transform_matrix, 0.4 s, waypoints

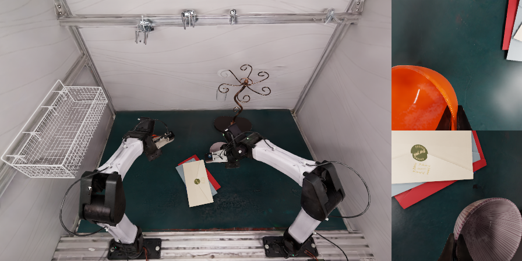R 328 -61 117, 27 30 -91, 95 10 31, 3. L 384 254 119, 39 -6 -92, -79 -52 -31, 4. Camera -122 63 883, 64 0 -77, -1 -100 -1
right matrix: -0.183 0.945 0.271 0.328 0.949 0.097 0.301 -0.061 0.258 0.312 -0.914 0.117; gripper: 0.003
left matrix: 0.463 -0.794 0.395 0.384 -0.850 -0.524 -0.056 0.254 0.251 -0.309 -0.917 0.119; gripper: 0.004

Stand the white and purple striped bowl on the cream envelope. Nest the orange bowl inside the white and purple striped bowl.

right matrix: -0.633 0.771 0.067 0.261 0.726 0.561 0.399 -0.003 0.270 0.301 -0.915 0.108; gripper: 0.000
left matrix: 0.259 -0.889 0.377 0.355 -0.929 -0.336 -0.153 0.220 0.262 -0.311 -0.914 0.122; gripper: 0.000
